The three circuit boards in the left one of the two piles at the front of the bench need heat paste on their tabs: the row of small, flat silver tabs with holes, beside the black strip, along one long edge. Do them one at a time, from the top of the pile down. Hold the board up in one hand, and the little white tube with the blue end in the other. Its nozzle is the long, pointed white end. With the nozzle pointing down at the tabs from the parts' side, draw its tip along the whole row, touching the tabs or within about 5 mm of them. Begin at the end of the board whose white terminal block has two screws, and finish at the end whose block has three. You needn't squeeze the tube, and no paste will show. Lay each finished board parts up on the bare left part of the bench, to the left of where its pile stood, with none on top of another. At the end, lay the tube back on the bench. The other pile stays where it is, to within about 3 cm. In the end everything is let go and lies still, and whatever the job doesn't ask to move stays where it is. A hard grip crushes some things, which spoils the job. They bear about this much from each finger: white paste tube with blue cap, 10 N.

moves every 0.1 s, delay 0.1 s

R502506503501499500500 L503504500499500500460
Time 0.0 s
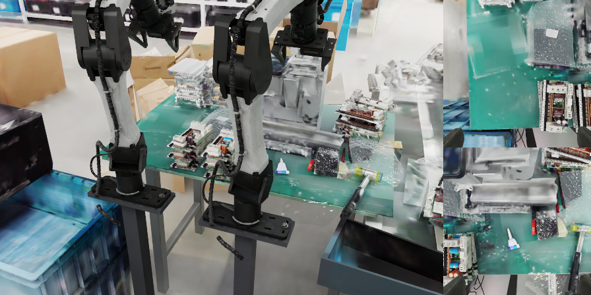C530 R551587498517588544593501462094 L458587535518588545592501462094

R503512506 L507509501498501500460
R506530514504496500500 L515521501494501500460
R509541521508493498500 L524531501492502500475
R510556524513490497500 L533544500490501501484
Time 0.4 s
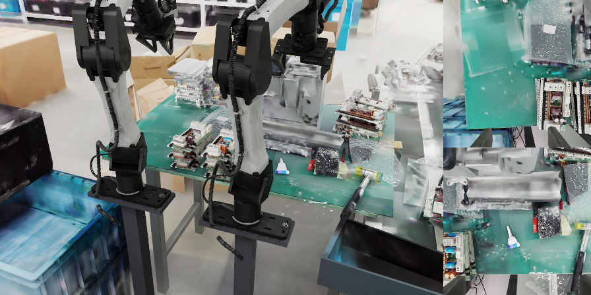C530 R551596499514590541593502463094 L461590534519589541592499460040

R510559527518488495500 L538552498489501501500
R506560524521487493500 L540556493489500503500
R503558523523486492500 L539556490489499504500
R497554516524485490500 L535556484491498505500
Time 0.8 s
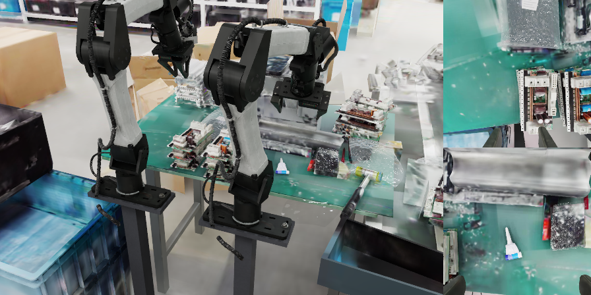C530 R551621500508590544595506470094 L472606531518595527589496455030

R493552511525485489500 L532556480491498506500
R490542507524486489500 L525549479493498506500
R489533506524487489500 L520542481495497506500
R494514510521489489500 L512530487498497505500
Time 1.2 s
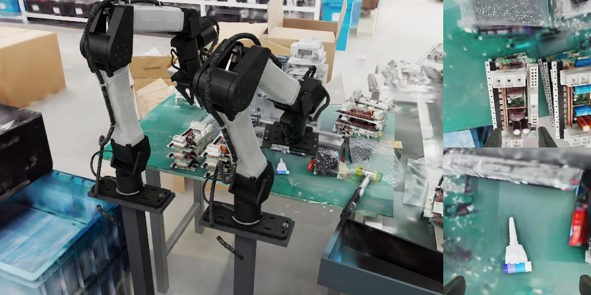C530 R545650495504584555598508482094 L484626522512598513588496452030

R497502511519491490500 L507521491499497504500
R502489515516493491500 L503511498500497502500
R504486514513495493500 L500506500500497502500
R503486512510496496500 L498504500500498502500
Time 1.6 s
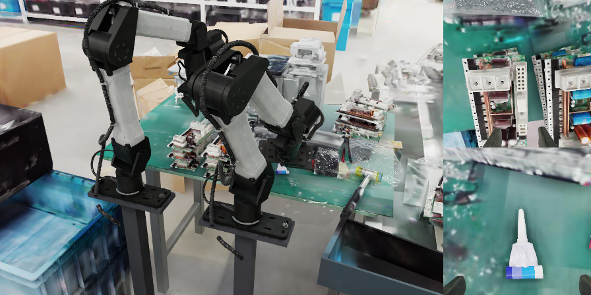C530 R543656494505577564599503488094 L487632519510599511588497453030

R502488510508497497500 L498504499
R500490507506497498500 L497504498
R500491506506497499500 L497504498499499503500
R499493505505498499500 L498504498
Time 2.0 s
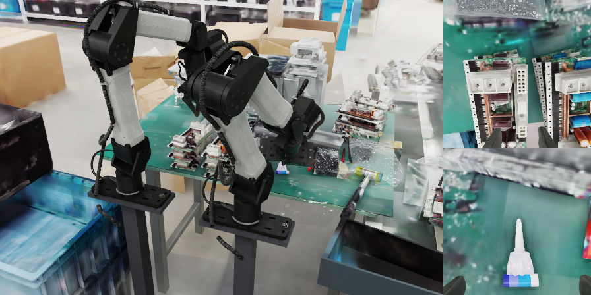C530 R543654496506575566599502490094 L487632519510599512589497454030

R499496503503499500500 L498503498
R499498502 L498502498
L498500498
hold
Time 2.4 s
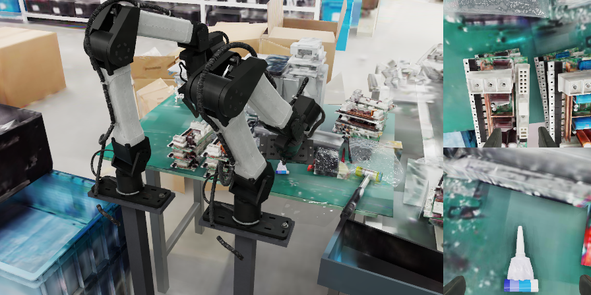C530 R543653497505572570600501491094 L486633519508599512589499455030

hold
hold
R500507499499500500468 L500504498497500502500
R500514498499500500468 L501509497494501504500
R500524497499501500483 L502517497491501506500
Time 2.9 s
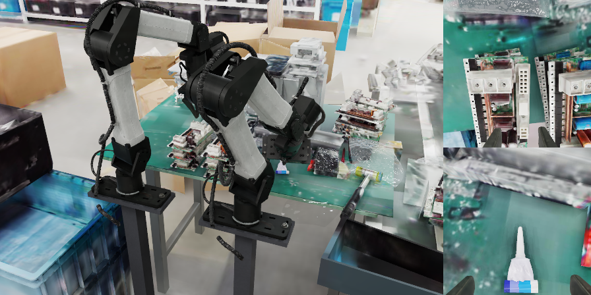C530 R543653497505571570600501491079 L486633519507599512589499455030

R499530496 L503521496490500507500
R501523498 L504518498493500504500
R504513502502501498500 L504513500497500501500
R507503504503501497500 L503508501
